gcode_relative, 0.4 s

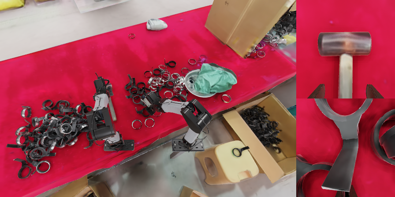R 260 28 28, 30 34 -89, 74 -67 0, 8. L 364 347 106, 60 22 -77, 35 -94 0, 53. Camera -173 36 978, 48 0 -88, -1 -100 0

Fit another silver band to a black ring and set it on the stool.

T1 G91 G1 X0.9 Y-0.4 Z0.6 A0.0 B-0.3 C-0.1 S0.0
T2 G91 G1 X0.1 Y0.0 Z0.4 A0.0 B0.0 C0.0 S53.7
